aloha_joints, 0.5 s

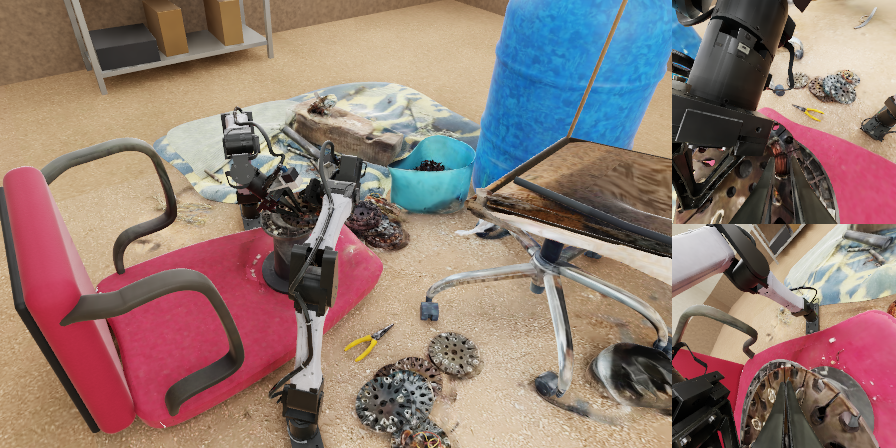R joints 60 111 115 -46 -53 7, 124 69 334, -47 79 -40, 77 15 -62, 0. L joints -94 107 121 -72 -46 -41, 90 -7 339, 70 -42 -58, -58 -81 -12, 14. Camera -88 -1002 1112, 21 75 -63, 96 -27 0
[-1.649, 1.870, 2.115, -1.261, -0.810, -0.714, 0.15, 1.051, 1.945, 2.008, -0.797, -0.922, 0.126, 0.00]

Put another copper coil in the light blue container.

[-1.654, 1.577, 1.877, -1.289, -0.819, -0.733, 0.00, 1.053, 1.961, 1.980, -0.823, -0.890, 0.121, 0.00]
